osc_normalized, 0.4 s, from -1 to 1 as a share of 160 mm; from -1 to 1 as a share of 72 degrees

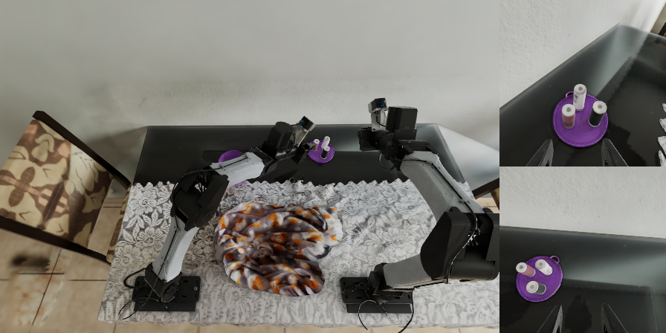R 445 -315 188, 74 4 -67, 8 -100 3, 35. L 459 -140 119, 53 -74 -41, -80 -60 5, 42. Camera -81 42 869, 51 2 -86, 1 -100 -2

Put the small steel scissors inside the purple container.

[0.000, 0.000, 0.000, 0.000, 0.000, 0.000, 0.22, -0.274, 0.155, 0.012, 0.165, 0.173, 0.025, -0.09]
